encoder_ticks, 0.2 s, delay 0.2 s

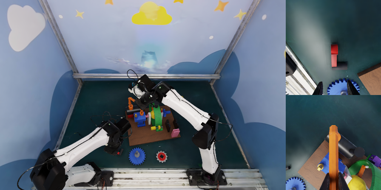R joints 47 118 124 -65 -1 -2, 344 67 229, 34 38 -86, 76 -65 1, 13. L joints -40 69 46 -68 -2 -109, 135 199 83, 2 6 -100, 93 -38 0, 36. Camera -132 60 879, 64 -2 -77, -1 -100 2
2587,3390,3455,1305,2036,2022,13,1596,2838,2576,1272,2020,812,36

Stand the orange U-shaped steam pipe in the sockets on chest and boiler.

2584,3392,3412,1338,2045,2043,0,1594,2837,2576,1274,2012,805,37
